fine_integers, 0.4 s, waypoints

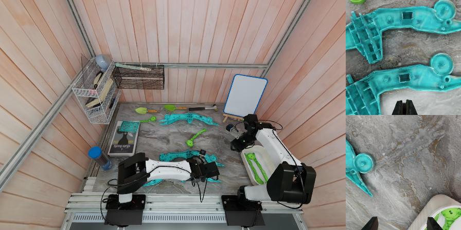R 268 -307 143, 16 11 -98, 57 -82 0, 50. L 146 -74 94, 43 -20 -88, -39 -92 1, 4. Camera -128 67 886, 65 -1 -76, 0 -100 1
26791,-30700,14340,-29307,-9187,-2916,4973,14611,-7409,9438,28843,-5792,7249,424

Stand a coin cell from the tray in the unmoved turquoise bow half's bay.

26776,-30696,14340,-29310,-9178,-2918,4986,15204,-8119,6726,29296,-4504,8210,52
